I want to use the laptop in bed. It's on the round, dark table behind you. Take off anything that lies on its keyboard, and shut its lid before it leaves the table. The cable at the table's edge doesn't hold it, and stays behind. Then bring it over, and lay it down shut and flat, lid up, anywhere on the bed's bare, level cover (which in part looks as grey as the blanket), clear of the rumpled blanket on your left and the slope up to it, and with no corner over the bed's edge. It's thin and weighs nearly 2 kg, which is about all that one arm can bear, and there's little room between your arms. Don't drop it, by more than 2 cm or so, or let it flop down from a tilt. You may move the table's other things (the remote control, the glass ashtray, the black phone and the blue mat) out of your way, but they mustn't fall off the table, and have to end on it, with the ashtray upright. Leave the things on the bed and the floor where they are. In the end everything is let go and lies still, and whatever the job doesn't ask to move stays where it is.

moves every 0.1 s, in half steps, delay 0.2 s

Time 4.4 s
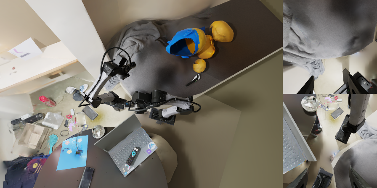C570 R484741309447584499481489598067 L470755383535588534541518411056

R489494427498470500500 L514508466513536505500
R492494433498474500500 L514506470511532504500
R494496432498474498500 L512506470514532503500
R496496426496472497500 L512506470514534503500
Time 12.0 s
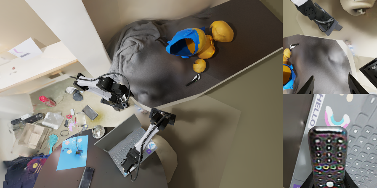C570 R486795229494599487412501548039 L477767335560579490422554468056

R521480433497494504490 L493506472511530496500
R519478428497494506490 L493506472511530496500
R520478424495494505490 L493506470509530496500
R523482423497494506490 L492506468509532494500
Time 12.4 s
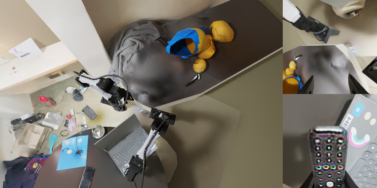C570 R491795217495599487409501542039 L476768329559579483419557486056

R523484423497494506490 L490506466511534494500
R516486434495494505490 L491506470511530494500
R513498441495496505490 L490508466512534492500
R510508447497498506490 L487510459512538492500
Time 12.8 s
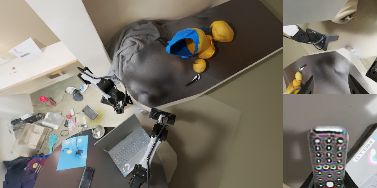C570 R497796204497599486407502536039 L474769323557578475420560502056

R506522458497500506490 L480510454512544492500
R501534472 L479510451512544490500
R493532482497502506490 L477510449512546490500
R492536499 L475512451512546490500
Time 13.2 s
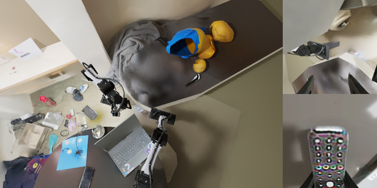C570 R500801197496599484406502534039 L471771315554577465426563523056

R493526503 L474512452512542490500
R493512505 L476512455514538490500
R493502503 L480512464512532492500
R493500503 L485510471511524494500
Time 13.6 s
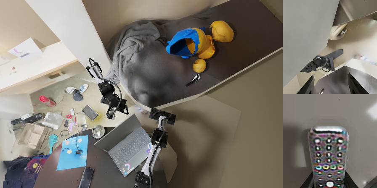C570 R500805196496599485406502535039 L466771306548575454438566542056

R493500503 L488510477509520494500
R493500503 L490508480507516495500
R493500503 L491508484507514495500
R493502503 L491508484507512497500
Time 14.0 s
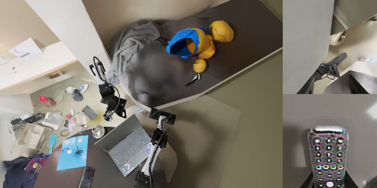C570 R500805196496599485406501535039 L464772302545575451445566551056

R493502503 L491508484507512497500
R495500503 L491508484507512497500
R497500504 L494506489505510497500
R497500504 L497506493505506497500
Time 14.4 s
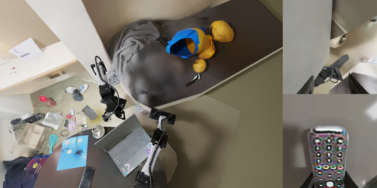C570 R500805196495599485406501535039 L462773299542575449450566555056

L500506498504504499500
L500506498
L500506498
L498506498
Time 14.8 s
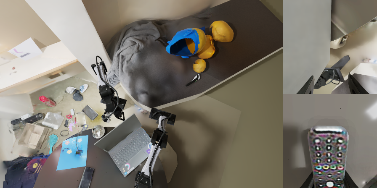C570 R500805196495599485406500535039 L462773299542575448452567557056

L500504500
hold
hold
hold
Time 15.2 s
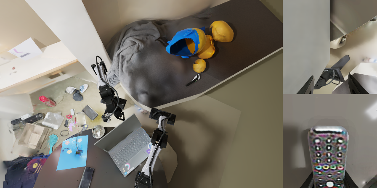C570 R500805196494599485406500535039 L462773298542575449452566558056

R500500502500500500528 L516488479500500498500
R500500502500500500528 L532474457498500498500
R500500502500500500524 L532472461
R501482504 L535454456493502497500
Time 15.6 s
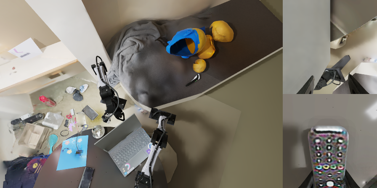C570 R500805196494599485406500535065 L464774296542576451452565559056

R503464507 L538442448489504496500
R503458507 L536444448489504496500
R504436509 L544440437487504495500
R506416509489500502500 L552436428485506493500
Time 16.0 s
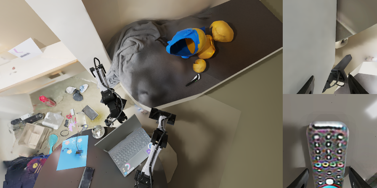C570 R500805199495599489406499535066 L469773290541578453452562561055

R506402509485500503500 L555436425483506493500
R508380512479500506500 L555444425483506493500
R512372521477500506500 L555452425485506493500
R517376530479500504500 L557454421485506493500
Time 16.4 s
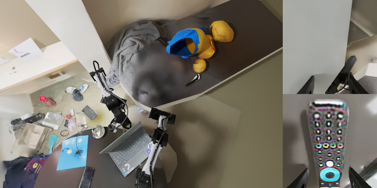C570 R502799202495599490406499535066 L477770281541578452452563562055

R520378526473498503500 L558460419485506493500
R520380522469498502500 L557466421485506493500
R523380519465498502500 L557474425487506493500
R517404507469498500500 L540474447489504496500
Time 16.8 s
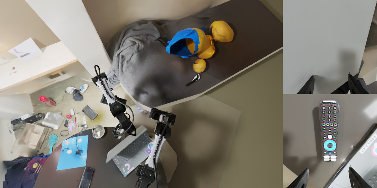C570 R504785208492598482406499535066 L485770269541577450454564561055

R520404504466496498500 L540484448489504496500
R524404504462496497500 L546492441489504496500
R527394507458496496500 L551504434491504496500
R533384508454494497500 L551518436494506499500
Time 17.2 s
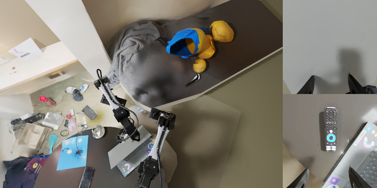C570 R506775210491595471406502535066 L492772261541574447456567560055

R535382509452492495500 L551522436494506499500
R537394509454490494500 L548522438492506499500
R537398509454490494500 L548528440492504499500
R541402512454488494500 L547534444494504499500
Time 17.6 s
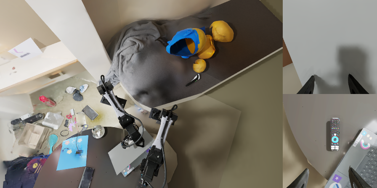C570 R509761212491588452405507532066 L499779251540574446458567561055

R541404512456486494500 L544536449494504499500
R546396517452484495500 L539544454496506499500
R551392520450482495500 L536548458496506501500
R545408519458484494500 L529534467496504501500
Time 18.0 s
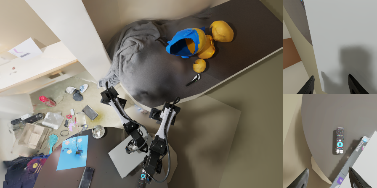C570 R513751214493576436404513526066 L505788243540573444460569560055

R549406521458482496500 L523530474
R552406524456480496500 L523526476496504499500
R547418523462482497500 L520518481496504499500
R551410530460478499500 L517518487
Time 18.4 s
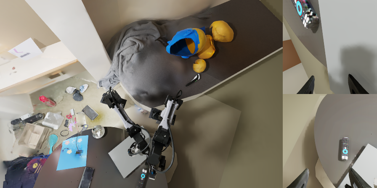C570 R518741217498563422403517517066 L508795239539572443461569561055

R557410533455476500500 L512522490
R549424530464478499500 L511524494499502504500
R556420539461476501500 L509526498
R559416542459474502500 L506528501501502504500
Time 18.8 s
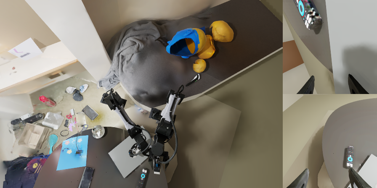C570 R524731221503547412402518506066 L510796237540570440463572559055

R554428537465476502500 L506528503
R561424544465474504500 L499520514501500504500
R564426549462470505500 L494512523501500504500
R557438545469474504500 L491512525
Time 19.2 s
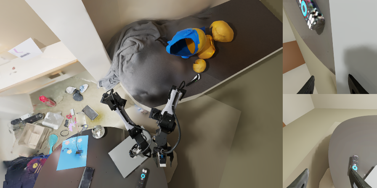C570 R530723225510531406401516495066 L511795236540568439464573558055

R561436552466472506500 L484492542500502502500
R567436557464470509500 L477472557496504499500
R560446552470472507500 L480468551494504499500
R563448556470472509500 L482456552487506495500
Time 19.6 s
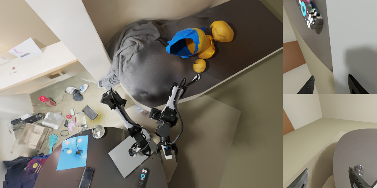C570 R537716231519516403402510483066 L508795241540568438465573558055

R564450559470470511500 L477448557481510492500
R561458556472472511500 L477448557481510492500
R562458560471470513500 L477452559479514490500
R564464563473470515500 L471464566478516490500
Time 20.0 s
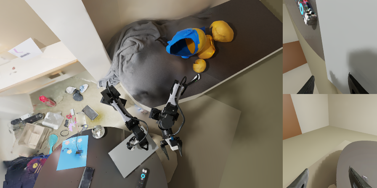C570 R544711238528503404404501472066 L505792251540564434468577555055

R564466563473470515500 L469476569477518492500
R563470565474470518500 L466478571477520492500
R565476567474470520500 L464480571475522491500
R564478569474472520500 L463484568475522491500
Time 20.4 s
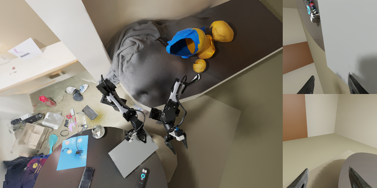C570 R551707246539492408408490462066 L502789263540554425475584547055

R566484571474470522500 L461488566475526491500
R569488576473470525500 L459494568475528493500
R564492569477472524500 L463494558477526494500
R567496576474470528500 L461498556475530493500
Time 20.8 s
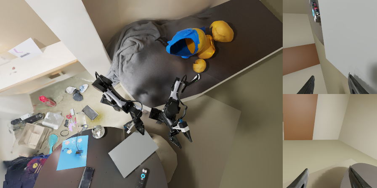C570 R558706254550485415414477454066 L499790277537543417482590538055

R570500580472468531500 L463502558473532491500
R562500571476472528500 L463504544479528494500
R545496553484478521500 L462520531481528494500
R528492534487486514500 L466530528479528490500
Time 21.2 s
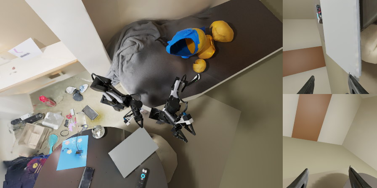C570 R566708263562482423424463447066 L497792288532531411489595529055

R520492526492490511500 L474554520485524491500
R518490524492492509500 L475562505490522490500
R516488523493494507500 L481556484492516490500
R516488523493494507500 L486550475495512495500
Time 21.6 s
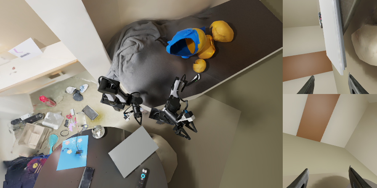C570 R568708264565483426427460445066 L495798291525521405502598522055

R512488521493496507500 L493536462497506506500
R510488514493498505500 L498520455498504510500
R506488509495500503500 L512508457499500508500
R503488507 L519500473499496504500
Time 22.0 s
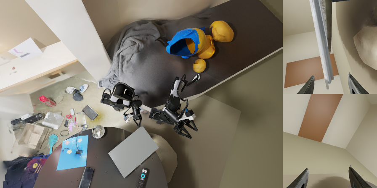C570 R569708266567483428429458444066 L492805286520518404507598520055

R501492504 L520498477499494504500
L519496477
L519494475
L520494477
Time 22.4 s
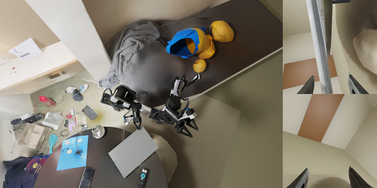C570 R570707267567483428430455445066 L493806282520519404506598520055

L519496477
L517496477
L517496477
L517494483
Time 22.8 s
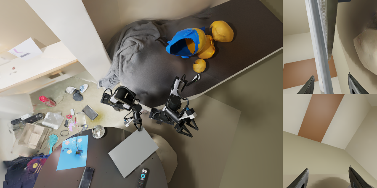C570 R570707267567483428429456445066 L494806279521519404505598520055

L516494489
L512496492
L511496494
L509496494
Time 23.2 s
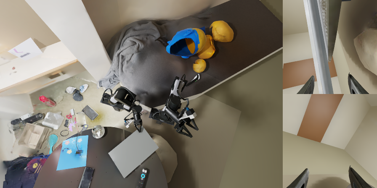C570 R570707267567482428429456445066 L495806278522519404505598520055

L509494494
L507494493
L505496497
hold
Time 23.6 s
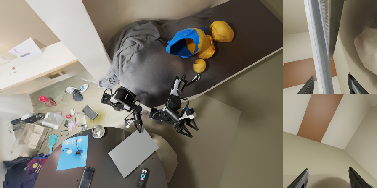C570 R570707267567482428429456445066 L496806277522518404505598520055

hold
hold
L502500500500500498460
L500500500500500498460
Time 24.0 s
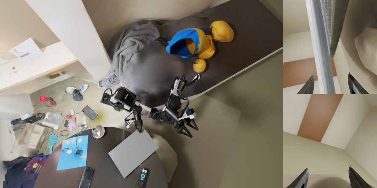C570 R570707267567482428429456445066 L496805277522518404504598519055

L500500500500500498466
L498508502502500498475
L498508500502500498475
L498508500502500498475
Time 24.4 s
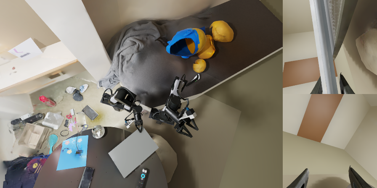C570 R570707267567482428429456445066 L496804277521516404504598518026

L500508502
L500506500
L500486500498500500490
L500466500491500502490
L503448505485500503490
L506434509481500505490
L514428521479498502490
L523428529480498496477
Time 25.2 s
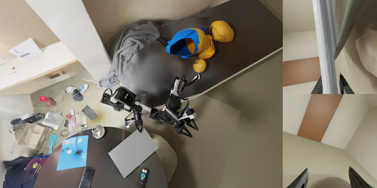C570 R570707267567482428429456445066 L496803277521516403499599516024

L533436543483496491479
L545442553486492485480
L552446559488492486481
L558448560488490486481
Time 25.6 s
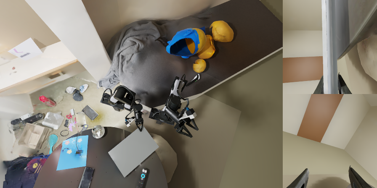C570 R570707267567482428429456445066 L497800280519512402494599511020

L563452556491488484490
L565456555491488484490
L562466548495488483490
L559478546497488483490
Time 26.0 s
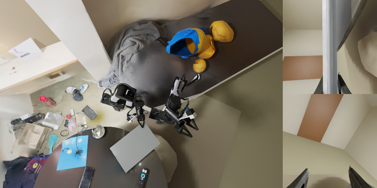C570 R570707267567482428429456445066 L500799286519510402494599509019

L552488536501488482490
L549498533504486480490
L545494529504486480490
L544498528503484482490
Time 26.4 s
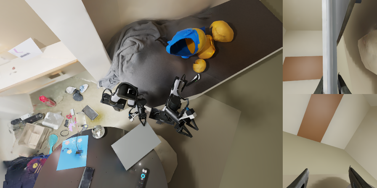C570 R570707267567482428429456445066 L503801289517510402496599509020

L544502526506484481490
L542506526506482481490
L542506526506482481490
L540510524508480481490
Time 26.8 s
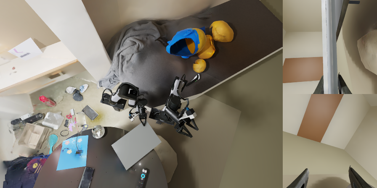C570 R570707267567482428429456445066 L503802289516510402496600509020

L540512524510480481490
L541516522510480479490
L541516522510480479490
L541514522510480481490
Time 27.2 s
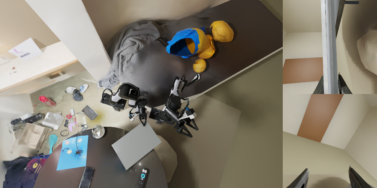C570 R570707267567482428429456445066 L503803289515510402497599510021

L541508522510478481490
L541508522507478483490
L541506522508478481490
L541508522509478483490
